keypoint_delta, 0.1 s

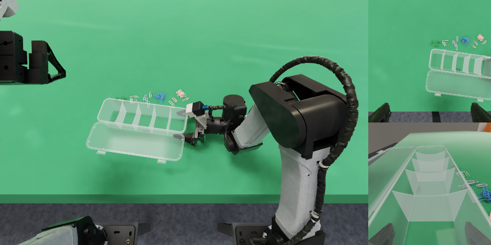R -14 534 273, -98 16 11, 12 1 99, 81. L -267 246 228, 1 87 49, 100 -2 1, 93. Camera 568, 1 89 46, 100 -1 0

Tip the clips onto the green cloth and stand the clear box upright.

R497506499502499509498501487 L500500500
